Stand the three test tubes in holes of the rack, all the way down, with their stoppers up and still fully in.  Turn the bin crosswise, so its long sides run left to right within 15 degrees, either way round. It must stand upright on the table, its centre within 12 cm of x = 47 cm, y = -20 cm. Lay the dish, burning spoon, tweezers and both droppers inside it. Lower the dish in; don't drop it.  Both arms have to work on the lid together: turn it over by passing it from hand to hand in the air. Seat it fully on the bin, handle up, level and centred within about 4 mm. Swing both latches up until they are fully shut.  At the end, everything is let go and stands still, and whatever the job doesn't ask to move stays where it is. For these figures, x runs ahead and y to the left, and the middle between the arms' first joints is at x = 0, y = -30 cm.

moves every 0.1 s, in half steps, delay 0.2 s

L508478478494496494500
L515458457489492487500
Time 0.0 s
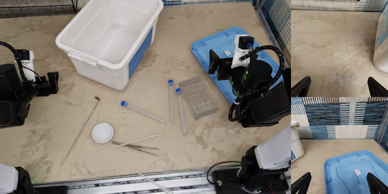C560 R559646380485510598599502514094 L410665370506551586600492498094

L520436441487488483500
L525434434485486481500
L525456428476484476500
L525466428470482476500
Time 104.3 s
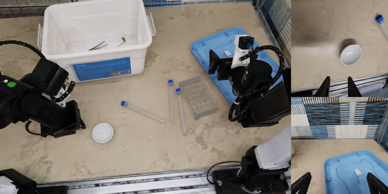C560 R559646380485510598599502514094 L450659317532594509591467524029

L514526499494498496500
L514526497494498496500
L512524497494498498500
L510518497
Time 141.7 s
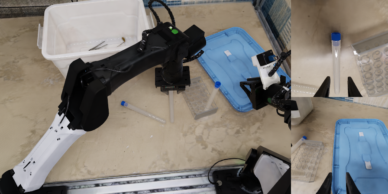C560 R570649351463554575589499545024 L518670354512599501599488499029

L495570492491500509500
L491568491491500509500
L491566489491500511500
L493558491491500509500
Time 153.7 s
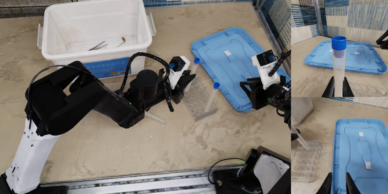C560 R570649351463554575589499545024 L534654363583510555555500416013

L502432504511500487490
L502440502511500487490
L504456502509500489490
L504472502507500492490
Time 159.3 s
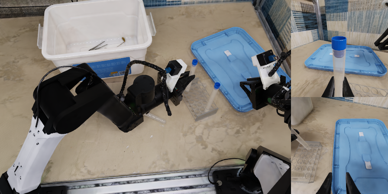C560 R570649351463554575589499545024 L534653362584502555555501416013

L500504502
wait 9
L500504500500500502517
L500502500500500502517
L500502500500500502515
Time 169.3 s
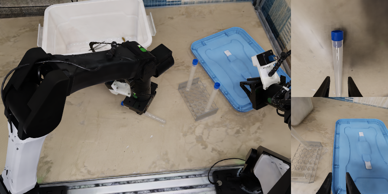C560 R570649351463554575590499545024 L492674340504600501545497589030

L498532496
L498526496
L496524496
L496524496
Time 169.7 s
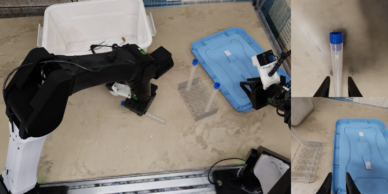C560 R570649351463554575590499545024 L492676341504600502545497589030

L496524496
L496522496
L498514498
L498504498
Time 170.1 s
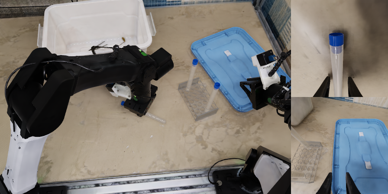C560 R570649351463554575590499545024 L492678340504600501545498589030

hold
hold
L500502500500498500470
L500502500500498500470
L500502500500498500488
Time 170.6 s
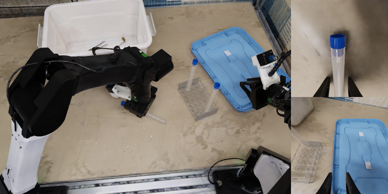C560 R570649351463554575590499545024 L492679340503600500545498589021

L500502498500498500487
L500502498500500500487
L500456498
L500408498
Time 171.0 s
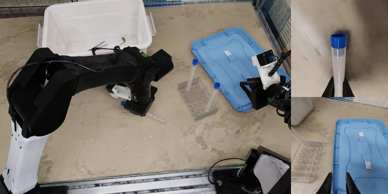C560 R570649351463554575590499545024 L492679340503600500544498590013

L504376500506506500490
L512354503514510499490
L512374501524520500490
L514396497534530502490
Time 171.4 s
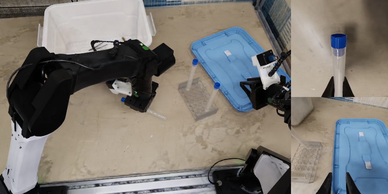C560 R570649351463554575590499545024 L493672341503600500544499590013

L520418499542536503490
L524428508546538503490
L525434516550538502490
L529434522552540500490
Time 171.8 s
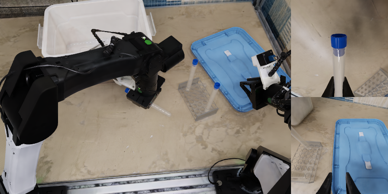C560 R570649351463554575590499545024 L496662340503599512555489583013

L532430526554540500490
L536426529556540498490
L538422531558540496490
L540420529558540496490
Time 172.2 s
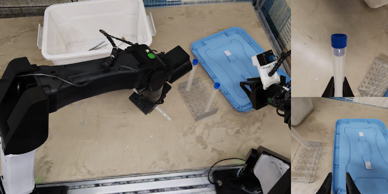C560 R570649351463554575590499545024 L498660340503596526568479570013

L542416531559538494490
L546414531559538492490
L546412531559538492490
L546410529561538492490
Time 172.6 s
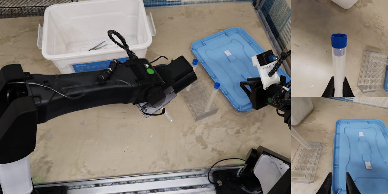C560 R570649351463554575590499545024 L503657341509588546582467548013

L550404530561538492490
L552402528561538490490
L554396530561538488490
L552394528563538488490
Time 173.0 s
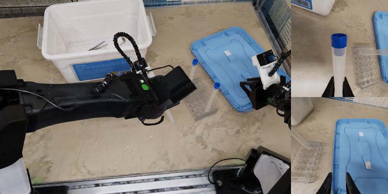C560 R570649351463554575590499545024 L508654342518579559589461524013

L554390526563538488490
L556386524563538486490
L557382522563536484490
L555380522563536482490
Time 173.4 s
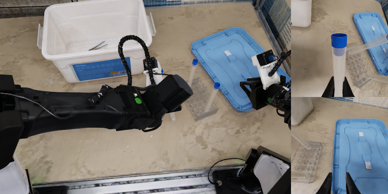C560 R570649351463554575590499545024 L512652344530567568592461497013

L557376518563538482490
L559372516562538480490
L559368512562540480490
L557370512562540480490
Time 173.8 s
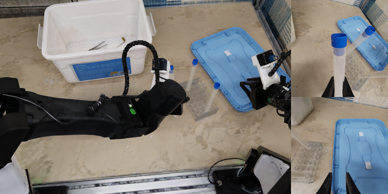C560 R570649351463554575590499545024 L517649345543553573590466472013

L555376510562542480490
L551380512562540480490
L551386510561540482490
L552394506561542484490
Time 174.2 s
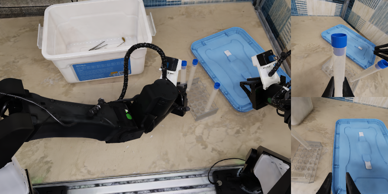C560 R570649351463554575590499545024 L524642346558537572581473449013

L552402500559542486490
L550404500561542486490
L546434497559540484490
L542460495555538484490
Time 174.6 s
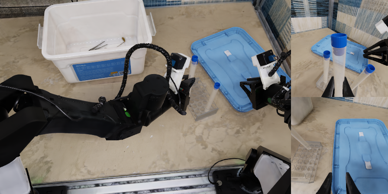C560 R570649351463554575590499545024 L530637347571524566570484430013

L533460492545528483490
L523460492535518480490
L517444493532512476490
L514446497528508476490
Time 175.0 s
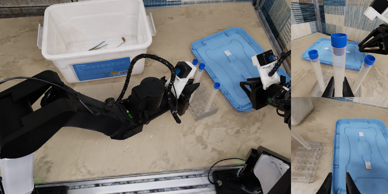C560 R570649351463554575590499545024 L534644347580518557558496419013

L510454499524506478490
L508456501522504479490
L508450501520502479490
L506456502519502481490
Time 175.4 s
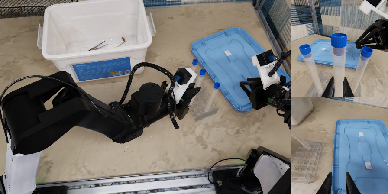C560 R570649351463554575590499545024 L535647346583515554555498417013

L506462502517502485490
L506468500515502487490
L506474500515502489490
L504474500513502489490
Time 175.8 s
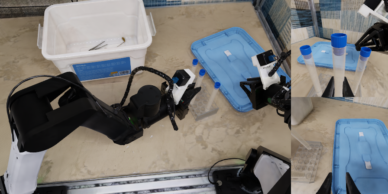C560 R570649351463554575590499545024 L535647347583509555555498417013

L504474500513502491490
L504474500511502493490
L504474500510502495490
L504474500510502495490
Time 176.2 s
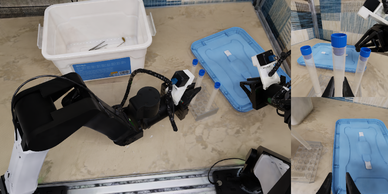C560 R570649351463554575590499545024 L535647347583507555555498417013

L504474500510502495490
L504476500510502495490
L504476502509500493490
L504476502507500492490
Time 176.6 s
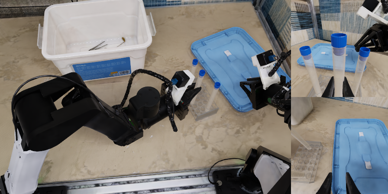C560 R570649351463554575590499545024 L536647346584506554554499416013

L504476502507500492490
L504476502504500494490
L504478502504500494490
L504482502
